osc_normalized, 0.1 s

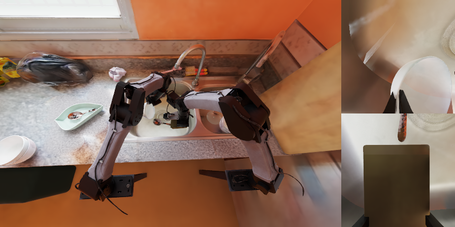R 318 -45 84, -2 -10 -100, 99 -13 0, 57. L 454 175 104, 6 50 -86, -80 -49 -34, 5. Camera 62 56 741, 44 -4 -90, -4 -100 2

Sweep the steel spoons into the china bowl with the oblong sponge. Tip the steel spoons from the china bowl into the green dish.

[-0.002, -0.001, -0.003, -0.005, 0.002, -0.001, 0.65, -0.007, 0.003, 0.001, 0.004, 0.005, -0.002, 1.00]
